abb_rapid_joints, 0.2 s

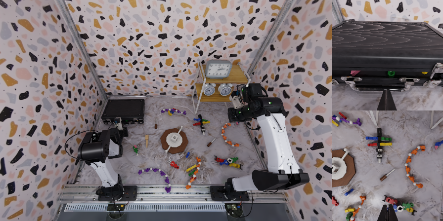R joints 2 83 106 -86 -2 -2, 293 -285 315, 44 5 -90, 8 -100 -2, 0. L joints 8 106 22 66 5 1, 407 349 63, 95 5 -29, 6 -100 2, 0. Camera -129 62 879, 64 -2 -77, 0 -100 2
T_ROB_R: MoveAbsJ [1.9,83.2,105.6,-86.4,-2.2,-1.5], vmax, fine, tool0;
T_ROB_R: g_MoveTo 0.0;
T_ROB_L: MoveAbsJ [8.5,105.6,21.7,66.4,4.9,1.5], vmax, fine, tool0;
T_ROB_L: g_MoveTo 0.0;

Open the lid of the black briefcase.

T_ROB_L: MoveAbsJ [10.2,112.7,18.0,81.5,5.3,3.0], vmax, fine, tool0;
